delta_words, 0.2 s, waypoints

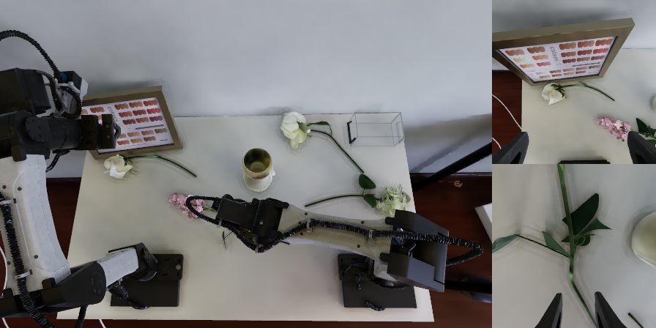R -18 826 116, -14 98 17, 42 -9 90, 32. L -353 603 281, 3 90 44, 100 -3 0, 94. Camera 910, -4 95 32, 100 4 0

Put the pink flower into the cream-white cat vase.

R left 9 up 2 near 3 ccw 2 tipleft 1
